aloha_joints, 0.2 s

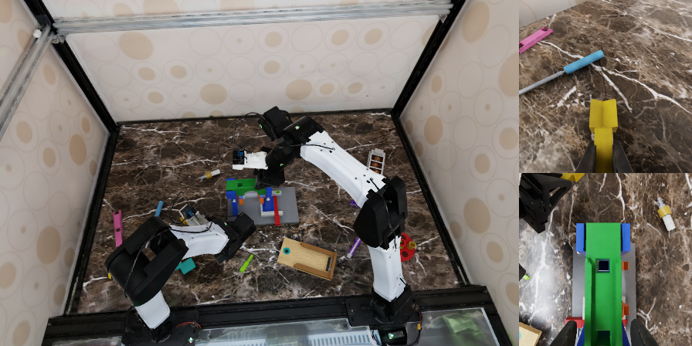R joints 36 120 117 -69 -22 -50, 347 19 178, 2 48 -88, 100 -2 0, 42. L joints -48 100 44 -38 -60 -95, 271 225 54, 62 61 -50, 71 -71 0, 13. Camera -113 46 927, 54 -4 -84, -7 -100 0
[-0.833, 1.750, 0.765, -0.657, -1.043, -1.658, 0.14, 0.625, 2.087, 2.035, -1.198, -0.388, -0.871, 0.45]

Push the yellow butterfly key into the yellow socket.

[-0.751, 1.691, 0.783, -0.576, -0.954, -1.467, 0.00, 0.609, 2.046, 1.983, -1.164, -0.397, -0.862, 0.45]
